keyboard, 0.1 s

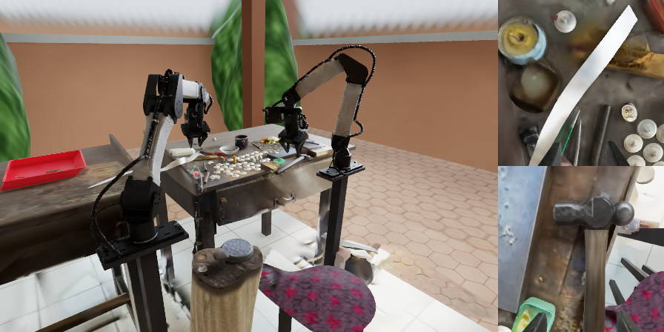R 188 397 1211, 14 96 26, 79 5 -60, 51. L -223 353 1172, -15 92 36, 89 -3 45, 34. Camera 452, 0 36 93, 100 0 0

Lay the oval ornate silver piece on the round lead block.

L> d6 f6 w1 x1
